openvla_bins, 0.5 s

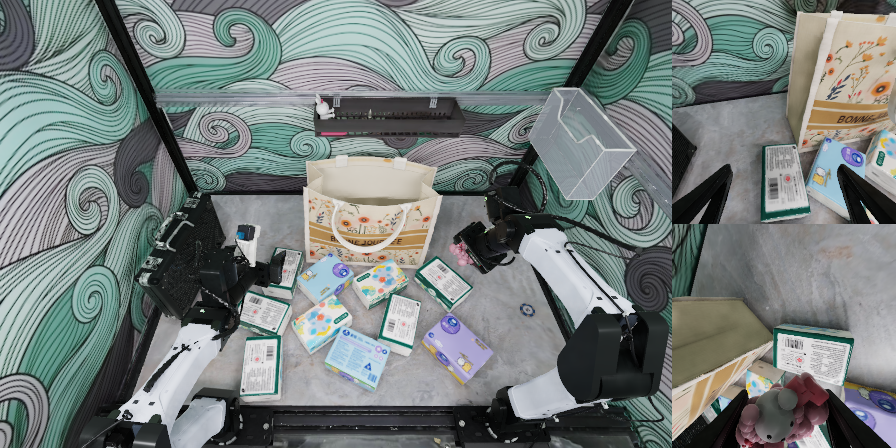R 332 73 848, -14 26 95, 59 80 -14, 65. L -173 66 809, 29 -48 83, 95 19 -23, 94. Camera 880, 0 -64 -77

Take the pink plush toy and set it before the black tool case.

69 118 70 162 63 121 166 171 115 80 143 172 168 255
